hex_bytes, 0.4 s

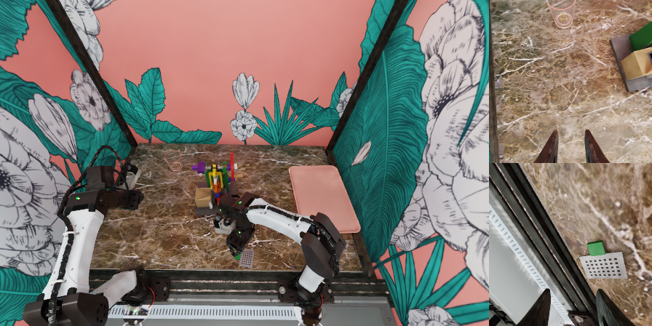R -11 809 240, -17 93 -33, 49 37 79, 44. L -384 692 394, 9 83 56, 98 1 -18, 28. Camera 910, 1 78 63, 100 -2 0

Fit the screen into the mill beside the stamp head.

8C98278555556BE5EF8557FA8027F8800800800B37
